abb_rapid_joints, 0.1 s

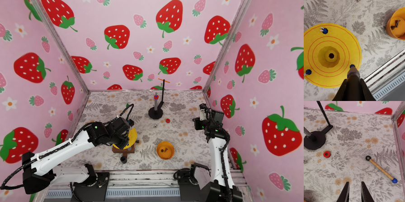R joints -17 55 46 -35 -18 -16, 289 -347 208, 75 8 -66, 10 -100 0, 20. L joints -55 72 68 -67 -5 -16, 162 98 201, 27 -23 -94, -61 -79 2, 22. Camera -126 -56 898, 64 0 -77, -1 -100 -1
T_ROB_R: MoveAbsJ [-17.3,55.0,46.4,-35.2,-17.5,-16.2], vmax, fine, tool0;
T_ROB_R: g_MoveTo 19.8;
T_ROB_L: MoveAbsJ [-55.0,71.5,67.9,-66.8,-5.2,-16.4], vmax, fine, tool0;
T_ROB_L: g_MoveTo 21.7;

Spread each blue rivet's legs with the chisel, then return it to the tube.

T_ROB_R: g_MoveTo 20.0;
T_ROB_L: MoveAbsJ [-54.9,71.0,66.2,-65.7,-5.5,-16.5], vmax, fine, tool0;
T_ROB_L: g_MoveTo 11.5;
